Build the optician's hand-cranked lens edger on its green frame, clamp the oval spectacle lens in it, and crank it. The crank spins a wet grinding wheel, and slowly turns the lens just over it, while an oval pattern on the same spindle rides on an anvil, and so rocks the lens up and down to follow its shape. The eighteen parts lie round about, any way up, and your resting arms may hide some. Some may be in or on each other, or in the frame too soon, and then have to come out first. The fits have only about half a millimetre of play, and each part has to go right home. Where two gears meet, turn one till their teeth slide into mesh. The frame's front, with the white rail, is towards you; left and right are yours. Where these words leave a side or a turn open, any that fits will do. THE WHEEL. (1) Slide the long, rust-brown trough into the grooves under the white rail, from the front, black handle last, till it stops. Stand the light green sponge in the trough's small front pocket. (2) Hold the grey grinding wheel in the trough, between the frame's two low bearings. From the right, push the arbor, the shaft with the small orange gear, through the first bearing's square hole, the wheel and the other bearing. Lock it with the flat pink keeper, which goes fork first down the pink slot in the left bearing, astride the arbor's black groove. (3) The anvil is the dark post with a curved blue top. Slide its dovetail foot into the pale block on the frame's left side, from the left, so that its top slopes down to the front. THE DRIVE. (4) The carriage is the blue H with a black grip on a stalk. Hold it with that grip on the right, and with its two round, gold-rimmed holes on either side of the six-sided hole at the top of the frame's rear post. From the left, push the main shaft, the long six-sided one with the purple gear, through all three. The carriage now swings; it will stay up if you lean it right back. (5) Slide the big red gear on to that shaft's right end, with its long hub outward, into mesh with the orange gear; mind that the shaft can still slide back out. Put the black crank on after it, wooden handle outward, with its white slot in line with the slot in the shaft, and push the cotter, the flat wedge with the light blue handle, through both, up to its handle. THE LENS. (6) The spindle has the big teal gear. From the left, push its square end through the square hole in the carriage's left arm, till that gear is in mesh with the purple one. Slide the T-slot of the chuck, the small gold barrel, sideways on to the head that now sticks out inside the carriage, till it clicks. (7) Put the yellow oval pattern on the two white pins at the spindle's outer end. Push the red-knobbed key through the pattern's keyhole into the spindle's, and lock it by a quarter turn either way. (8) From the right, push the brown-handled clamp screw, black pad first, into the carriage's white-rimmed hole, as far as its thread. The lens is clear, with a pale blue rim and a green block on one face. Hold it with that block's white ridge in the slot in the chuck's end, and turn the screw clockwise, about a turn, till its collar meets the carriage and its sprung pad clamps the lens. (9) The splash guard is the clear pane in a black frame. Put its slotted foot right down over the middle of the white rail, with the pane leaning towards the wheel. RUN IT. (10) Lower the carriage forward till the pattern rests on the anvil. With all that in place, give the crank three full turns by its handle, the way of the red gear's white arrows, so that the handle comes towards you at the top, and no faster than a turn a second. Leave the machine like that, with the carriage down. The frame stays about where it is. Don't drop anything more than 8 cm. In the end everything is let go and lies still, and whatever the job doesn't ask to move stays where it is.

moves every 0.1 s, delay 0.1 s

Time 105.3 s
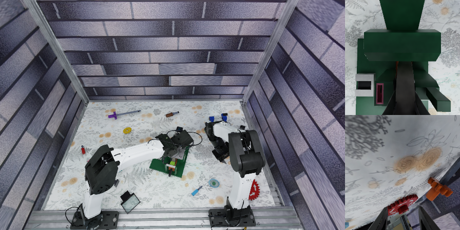C551 R580717349555580476581455538045 L508705359510590543596503472020

R508491498497498494500
R506494498498499496500
R504497499498499497500
R502499499
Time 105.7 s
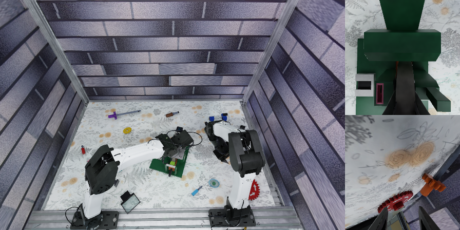C551 R582715348560576476578452540045 L508705359510590543596503472020

hold
hold
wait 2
R499501504510503508500
R499501507518506515500
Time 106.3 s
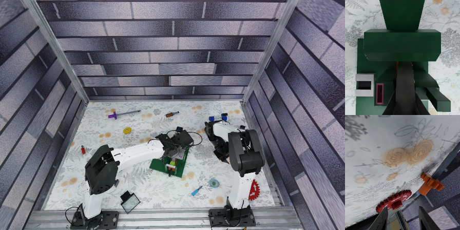C551 R582715348560576475578451540045 L508705359510590543596503472020

R504495506530510523500
R506487506538512528500
R507484508542512530500
R506484511544511530500
